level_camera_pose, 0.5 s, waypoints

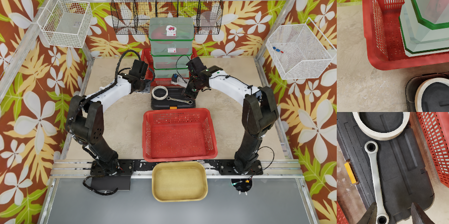R 80 762 543, -36 89 26, 37 -12 92, 42. L -141 756 583, 6 83 56, 99 2 -13, 44. Camera 887, -1 87 49, 100 1 0
R520691386464589526537488592042 L465689396506583556599502487044

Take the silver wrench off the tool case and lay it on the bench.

R511692383467594508521499598038 L470690395508590544599500483038
